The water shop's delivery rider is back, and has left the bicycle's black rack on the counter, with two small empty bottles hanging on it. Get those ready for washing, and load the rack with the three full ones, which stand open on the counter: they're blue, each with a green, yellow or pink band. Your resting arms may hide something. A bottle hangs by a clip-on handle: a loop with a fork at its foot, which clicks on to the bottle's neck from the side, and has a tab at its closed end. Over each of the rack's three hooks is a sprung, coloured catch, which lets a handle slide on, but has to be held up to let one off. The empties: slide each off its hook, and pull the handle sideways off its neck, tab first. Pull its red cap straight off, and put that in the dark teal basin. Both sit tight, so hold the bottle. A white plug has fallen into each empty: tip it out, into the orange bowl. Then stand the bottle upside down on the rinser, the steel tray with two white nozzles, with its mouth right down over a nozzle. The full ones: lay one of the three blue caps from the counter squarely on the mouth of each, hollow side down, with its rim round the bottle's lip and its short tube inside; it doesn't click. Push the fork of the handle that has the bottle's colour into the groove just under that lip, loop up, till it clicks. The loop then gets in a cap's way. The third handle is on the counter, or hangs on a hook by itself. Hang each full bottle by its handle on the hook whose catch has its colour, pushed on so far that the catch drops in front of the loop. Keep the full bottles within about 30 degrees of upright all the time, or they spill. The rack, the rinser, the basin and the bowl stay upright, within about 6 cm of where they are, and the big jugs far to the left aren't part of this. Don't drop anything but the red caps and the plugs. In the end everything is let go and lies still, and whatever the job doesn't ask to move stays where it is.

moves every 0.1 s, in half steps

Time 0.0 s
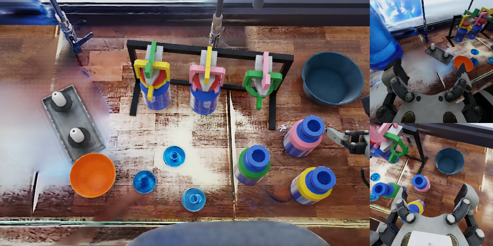C569 R594676322478558578596499528121e614687211 L396668298535528589593501463121e420691191

L520508503496506504500
L541518507495512508500
L559526510493516513500
L567530512491518515500e472478468
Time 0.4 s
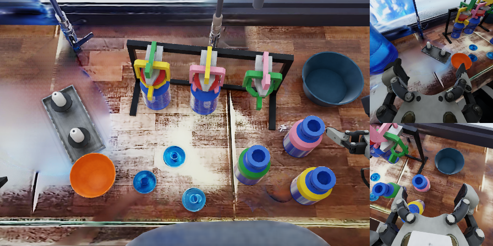C569 R594676322478558578596499528121e614687211 L404671299540533586590505456121e419690191

L571530511491520515500e462472464
L544526503491514509500
L544522505493514509500
L557526508491516513500
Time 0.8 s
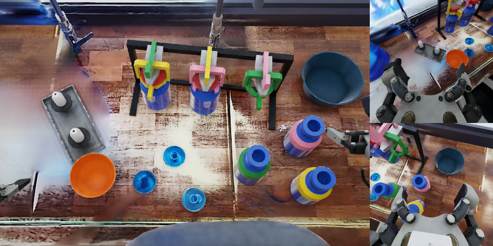C569 R594676322478558578596499528121e614687211 L415676301546541579584509446121e414687187

L573530511491520515500e470482502
L545516509495514508500e470480494
L544522505493514509500
L557526508491516511500
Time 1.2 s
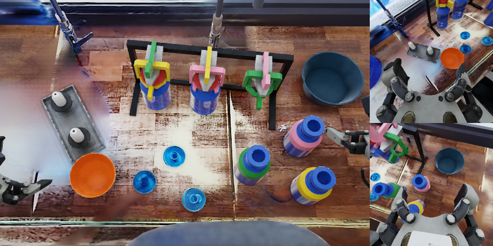C569 R594676322478558578596499528121e614687211 L425681303550549571577512437121e409684188

L571530511491520515500
L545516507497514508500e466478508
L545516507495514508500e460472509
L555530506489516515500
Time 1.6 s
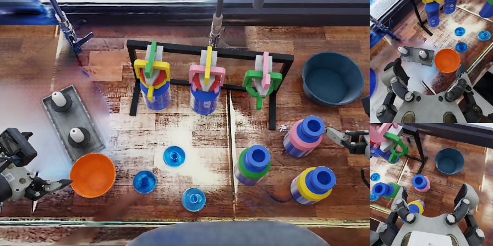C569 R594676322478558578596499528121e614687211 L434684304553555565570514430121e404681191

L569532509491520515500
L569528507491522515500
L569532507489524517500e456466555
L555526506491520515500e457464549
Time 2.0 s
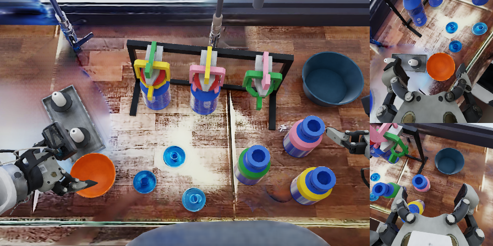C569 R594676322478558578596499528121e614687211 L447691306555565552557516420121e398677200

L552530503489522517500
L558534502487526519500
L544520501493518513500
L540520499493520515460
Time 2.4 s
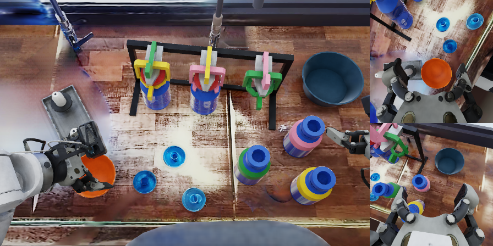C569 R594676322478558578596499528121e614687211 L458697306554575538542515410115e394672213

L544532495489526519460e487468569
L549532491487530521467e487462579
L539532489486528523486
L535530486486530523500
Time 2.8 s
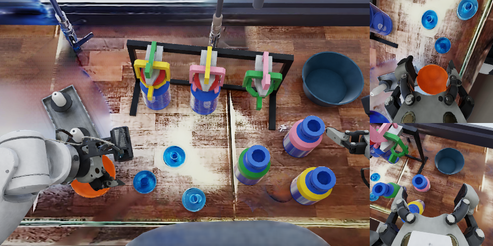C569 R594676322478558578596499528121e614687211 L466704303547586519521510403077e393668226

L531526488487528519500e510476565
L522516493493518511500e497468544
L512514493495514510500
L511516491495514512500
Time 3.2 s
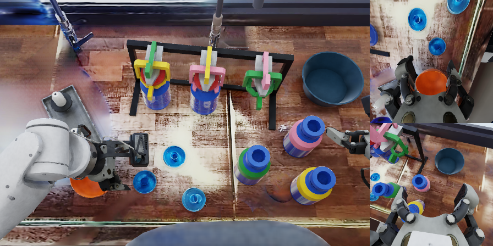C569 R594676322478558578596499528121e614687211 L470708301542590509509506401077e395664235

L516514493495514510500
L514510495494512506500e500470532
L510508495494510506500e494462528
L502508496497508508500
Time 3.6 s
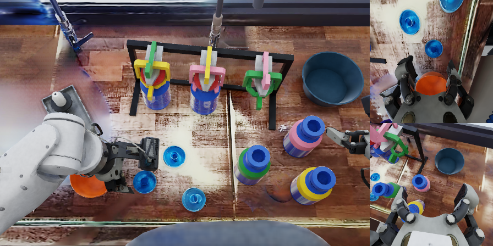C569 R594676322478558578596499528121e614687211 L472710300536593502499502400077e396660241

L506508496496508506500
L510508495496508506500
L508506497496506504500e497470522
L506504498e493468516
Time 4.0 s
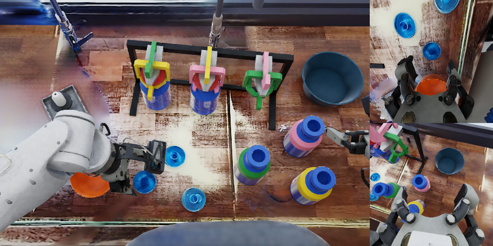C569 R594676322478558578596499528121e614687211 L474712299534594498494500400077e397658245

L494502502
hold
hold
hold
R488498497496500506500 L506520500
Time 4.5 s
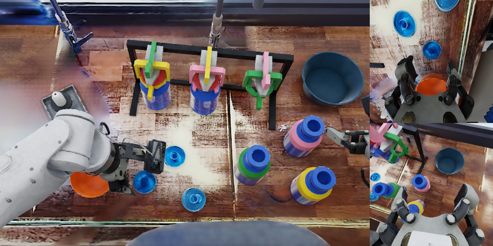C569 R594676322478558578596499528121e614687211 L474712299533594498494500400077e396656246

R478498495493500513500 L514538499
R457494491486498523500e527476510 L522554493
R443494488482498529500e535470514 L522556493e511506507
R447494490480498527500 L518544493e505494510
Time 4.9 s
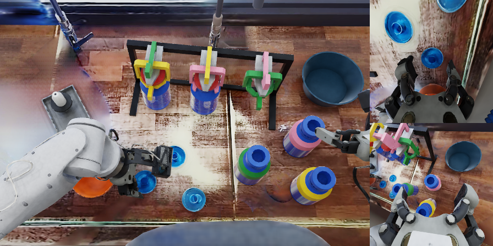C569 R585675319466561571594520527121e618684214 L478722299534594498495500400077e399659246

R443494488480498529500 L508528497
R441492490480498531500e513484519 L504514502
R439492488480498531500e519478513 L506510500
R451496489480500527500 L504506498500500500476
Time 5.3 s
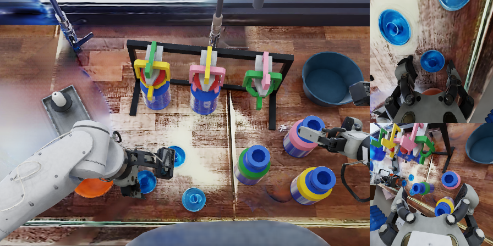C569 R574674317453562563588542524121e619681217 L478725299533594498495500400077e399659247

R449494489480498529500 L502504498500500500476e494484506
R449494489480498533500e503494512 L502502498500500500484e495480508
R453494491480498533500e508490505 L496500500500500502495
R465498490480500529464 L498500498500500500495
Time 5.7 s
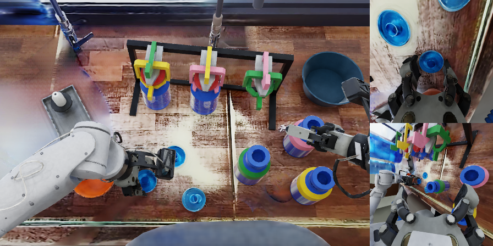C569 R563673314437557552574566516116e619681220 L478725299533594498495500400058e399657248

R465496492480500529464 L500500498500500500495
R467494492478498532474e498500502 L504472500500500498505
R471494492478498534493e506496498 L508444499
R484500495482500527500 L527430510505496490500
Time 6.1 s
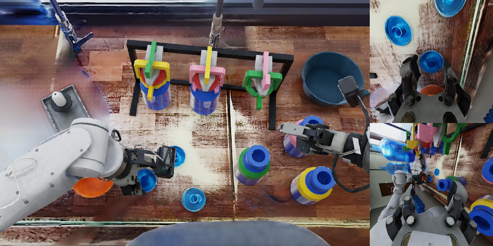C569 R557671312425549544557582506085e618682220 L480718298535594498496500400058e398655248

R486502495484500525500 L543434515509492481500
R488500497485500521500e504500494 L541450509507492480500
R490498497485500521500e508494493 L545454509505490478500
R492504495483500519500 L553454510504488476500
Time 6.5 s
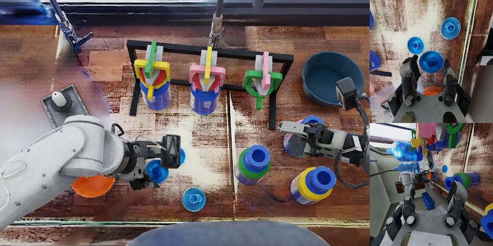C569 R554670312418541540544590499085e618682220 L487709301546589504502504400058e397654248

R490504495485500519500 L553456510507490478500
R488500497485500521500 L555458508506492476500
R488496495486500525500e497504492 L557456510506490474500
R490498497486500523500e503500490 L553458509507490478500
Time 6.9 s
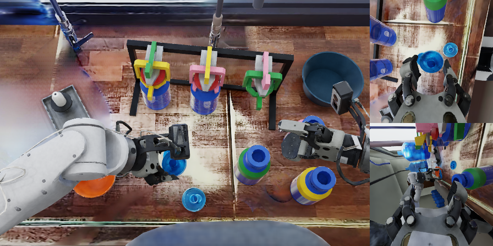C569 R551669311412531536529595490085e615684219 L498700304560579513511507401058e398656247

R492506495485500519500 L553456509507490478500
R488502495485500521500 L557452510506490474500
R488500497485500521500 L553456509506492476500
R490498497486500523500e492508495 L553458509506490476500
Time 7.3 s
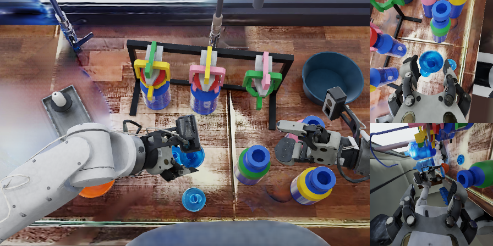C569 R549669309408520532514597479085e613687218 L510690306572565522521509403058e400659247

R490496497484500525500e491508493 L557454508506488474500
R490504497485498519500 L550460505505492478500
R490502497489498517500 L551460507506490474500
R490500497489500515500 L557456510508486469500e529546488
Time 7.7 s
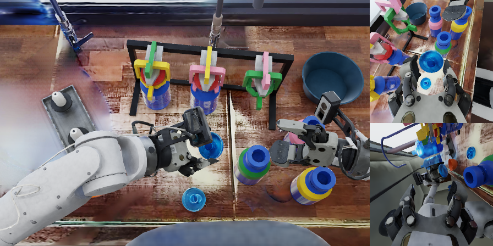C569 R547668309405512530503596472085e611688217 L519683309580552530530510405058e402663247

R494500496493500511500 L540472501505492478500e523538490
Re510494495 L538472499504492476500
Re518488495 L539468509506486472500
R502506500 L532478500505492480500
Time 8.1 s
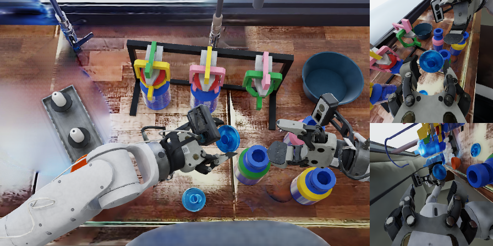C569 R546668308405508530498595469085e612688216 L528676311585534540540507409058e408671244

R500506500 L528482498505492478500
L528480504506488472500
L524488496503492478500
L520494497503492480500
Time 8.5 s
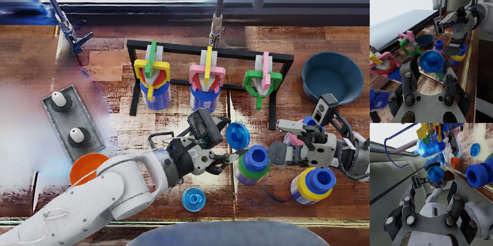C569 R546668308405508530498595469085e612688216 L532672311586520546546504411058e410676241

Re516490497 L520490501506488476500
Re518488497 L518498497505492478500e526536472
R502504500 L514500497503494480500e524532472
L510496503503492482500
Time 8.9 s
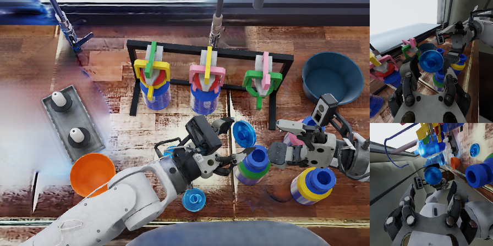C569 R546668308405508530498595469085e614686215 L536670312585502553553500415058e415682236

L512496501503490482500
L512498499503492484500
L512500497501494484500
L510498499503492482500
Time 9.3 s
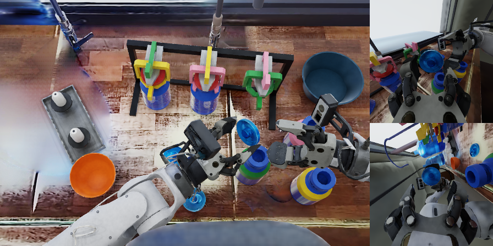C569 R546669308405508530498595469085e614686215 L537668312581490558558495419058e419686233

Re512490497 L508500497501496490500
Re512492497 L506506498
hold
hold
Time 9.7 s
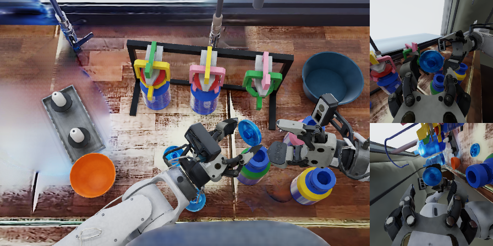C569 R546668308405508530498595469085e615685216 L538669312580488559559494419058e421687232

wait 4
R476502508
R455502515496500502500
R437498518
R433496519
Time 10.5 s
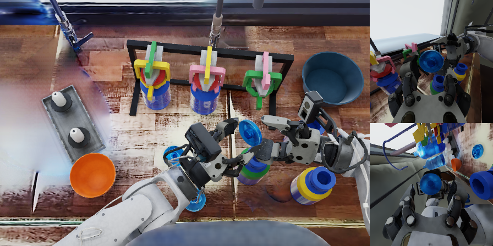C569 R540670311405508530498594467085e612687218 L538669312580488559559494419058e421687232

R451494513
R468494506
R486496505502500502470
R494496502502500502470e506494504
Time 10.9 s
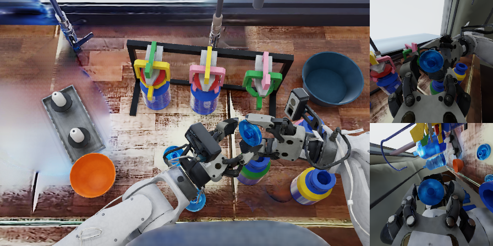C569 R533669313405507530497594467069e609689222 L538669312580488559559494419058e421687232

R498496502500500500480e508494501
R498500498500498500493
R498498498500500500493
R500498498500500500493
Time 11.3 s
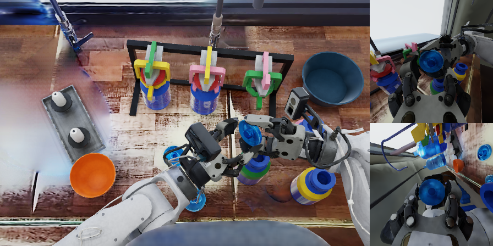C569 R533669313405507530497594467063e609688222 L538669312580488559559494419058e421687232

L500498498500500500528
L500498498500500500528
L500500500500500500520
hold
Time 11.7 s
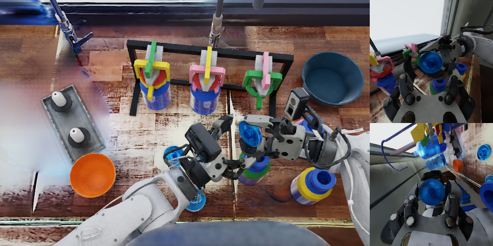C569 R533669313405507530497594467063e609688222 L538668312580488559558494419084e421687232

hold
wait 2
L490504495
L481504487
R524498494506498496490 L460516477498502506500
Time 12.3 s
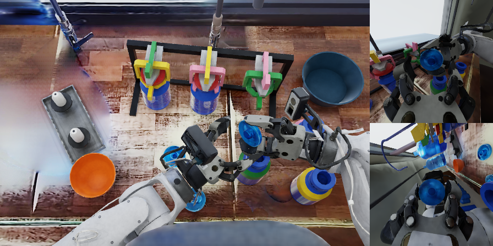C569 R533669312405507529497595468063e610688221 L536669310580488558558494419084e418686231

R547496489509498491490 L444524472497504510500
R546498495507500491490 L453522481499504510500
R540500499515498485490 L464530498497508520500
R542500499522496476490 L465540510494512530500
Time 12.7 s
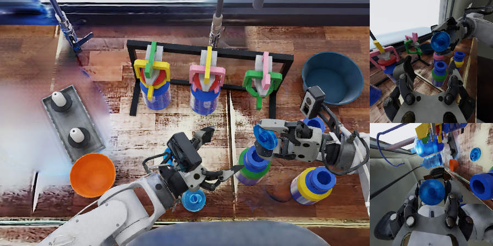C569 R541668311405512528506597477063e616683220 L527675307584500554554499416084e409682228

R552500505526496472490 L455542521494514534500
R554502504528496472490 L455542521494514536500
R559506506528496474490 L456546525494514536500e477468522
R561508506528496474490 L457544523494514536500e486472523
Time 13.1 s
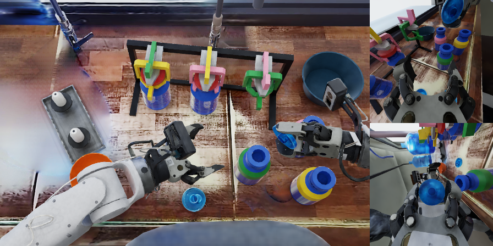C569 R550669311407523528522597495063e623677220 L521684310587521544544506410084e403675232

R563514508526496472490 L456544525494514536500
R563516508526496472490 L457542523494514536500
R565520508528496474490 L457544523494514536500
R567522508528496474490e531458484 L459546521494516536500
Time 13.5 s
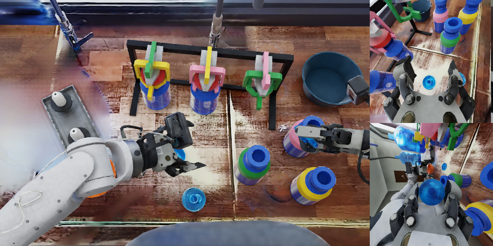C569 R562671312411534530540591516063e628671218 L512693313583545533532512406084e401669239

R565526508526496472490e531454482 L459544521494514536500
R565528508524496472490 L463540519494514536500
R559528508524496472490 L469534514494516534500
R555526508526496474490 L473530514494516534500
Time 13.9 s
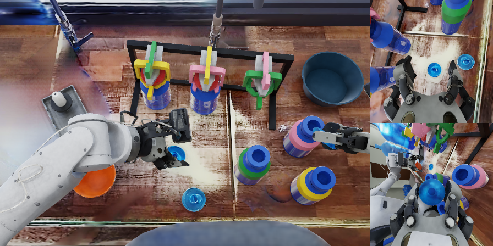C569 R575677313418545535556574536063e633663215 L503703316569569521515514402084e404664248

R547522507526496474490e519468479 L475526510494516536492
R540522505526498474490e519468479 L478524505492516537492
R534522504526496472490 L482518503492516535495
R528522502526494474490 L484516503494516534500
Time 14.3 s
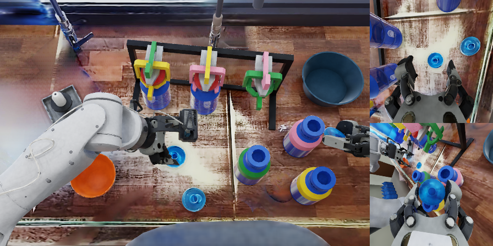C569 R582680314425551541566557549063e635659211 L499708317553584510503511401077e409659256

R520518503526494474490 L486512501494516536500
R514518503526494474490 L490510497494516536500
R508516503526494474490 L492508497494516536500
R506516504524494476490 L490508497494516534500e543446545
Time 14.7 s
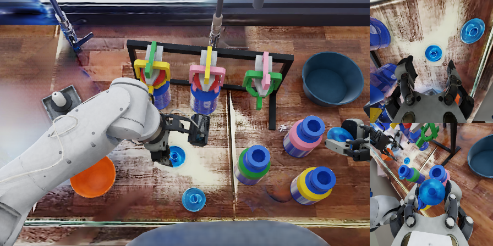C569 R586684316435557550573529562063e635660207 L496711316528596500488504401077e417652265

R500508500515496487490 L494504498497510520500e522448533
R500508500513496489490 L490502503499506514500
R504510502517496485490 L490506501497504514500
R502510502517496485490 L496504500497506514500
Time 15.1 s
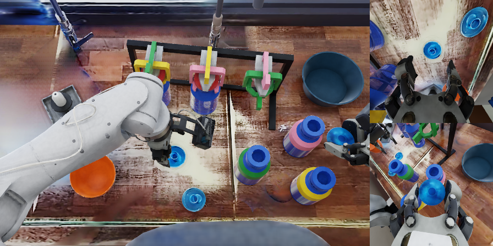C569 R587686316439558554573514567063e634662205 L495711316517599498483500402077e421645270

R502508502519496487490 L500502498498504506500e509462513
R502510502519496485490 Le499456510
R502510500513498489490 L490500503
R498504500506498496490 L494500502
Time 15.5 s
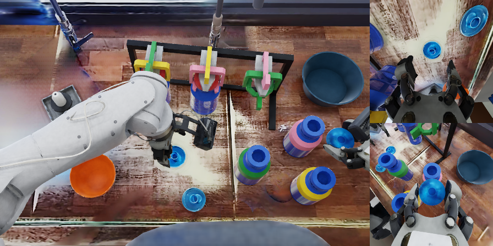C569 R588688317444558559572500569063e633665203 L495711316515599497481500402077e422640271

hold
hold
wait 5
R493500509 L504530498
R485502517 L508560495
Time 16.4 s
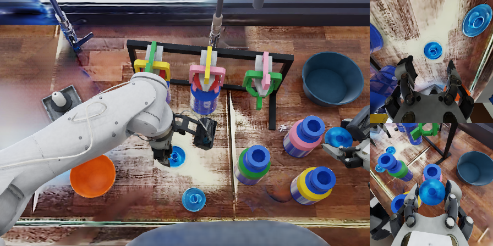C569 R587688318443557559572500569063e633665204 L495715317515599498482501402077e423641271

R489500513 L505550492
R479500521 L506538494e510502503
R468502534 L508540499e514502505
R461504541 L504536498
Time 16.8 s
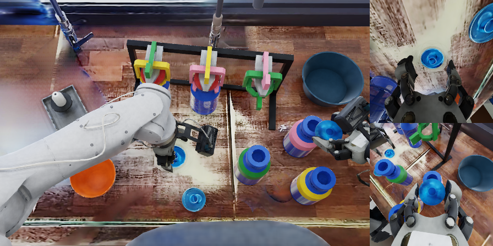C569 R582689323444558559572500569063e632665209 L496723316515599497482500402077e425643272

R461500541 L504522496
R472506528 L504508500500500502475
R483512515 L502504500500500502475
R494518506 L502502498500500500484
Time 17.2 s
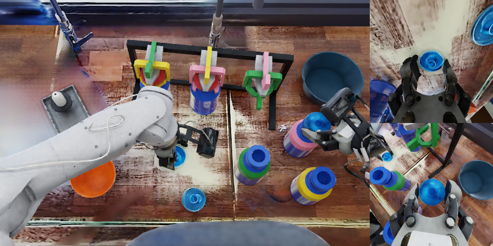C569 R578690327444558559572499569063e631668215 L497725315514599497481500402057e426644272

R496516502
R498512500 Le500486504
R498512498 Le500482504
R498512498 L498486500500500502506
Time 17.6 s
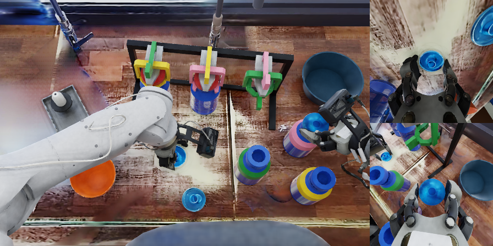C569 R577692328443557560572499569063e630669215 L497725315515599497482499402057e426642272

R498512498 L498476500
R500512498 L500472502
R500512496 L500482502
R502510498 L502484502
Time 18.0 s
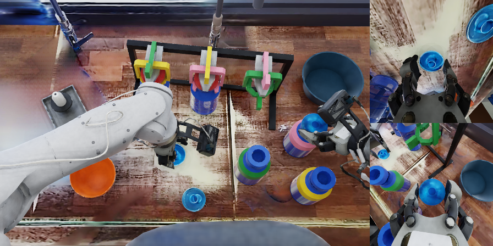C569 R577693328443557559572499570063e630669214 L496721315514599497482499402057e425640273

R502508498 L502484500
R502506498 L502484502
R500506498 L502486502
R500506500 L500486500
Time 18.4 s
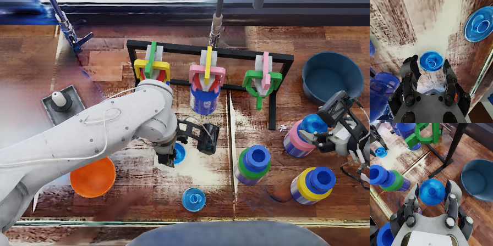C569 R577694328443557559572499569063e630669214 L497718315514599497482499402057e425638273

R500504500 L500484500
R500504500 L502488502e498482502
L502492502e500484502
hold
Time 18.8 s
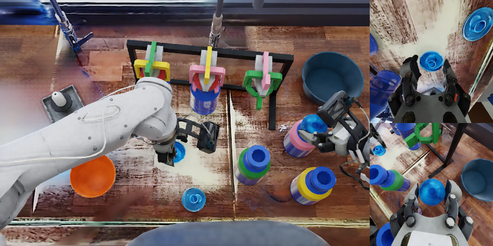C569 R577694328443557559572499569063e630669214 L496716316514599497482500402057e425636273

hold
hold
hold
R502502500500500500523 L510492497499498492500
R502502500500500500523 L518484495499494484500
